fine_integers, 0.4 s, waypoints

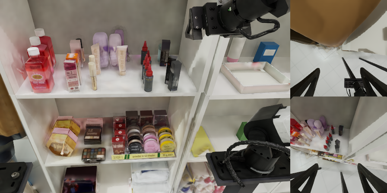R 222 -210 247, 76 14 -63, 18 -98 -1, 94. L 270 480 306, 46 -1 -89, 3 -100 3, 94. Camera -257 2 420, 79 -12 -61, -10 -99 5
22231,-20994,24697,-27571,-2387,-13041,9400,26973,47959,30560,30354,616,7309,9400

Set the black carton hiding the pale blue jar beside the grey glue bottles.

27281,-6980,18477,-25286,-3280,-16003,9400,26974,47957,30562,30353,615,7310,9400
